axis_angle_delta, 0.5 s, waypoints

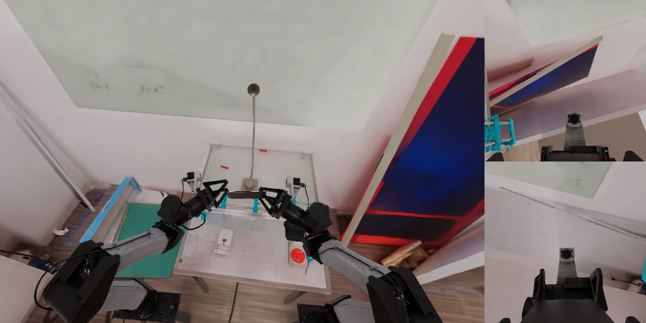R 311 -55 280, 48 87 10, 24 -2 -97, 78. L 332 74 276, 62 -77 12, -24 -4 97, 83. Camera -64 -4 883, 65 3 -76, 7 -100 2

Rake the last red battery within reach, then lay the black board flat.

right position: 2.7 -2.4 -0.3; rotation: -0.92 -0.26 -0.27 9.6; gripper: 6.4
left position: 6.2 3.0 -1.6; rotation: 1.00 -0.06 0.03 23.4; gripper: 6.8
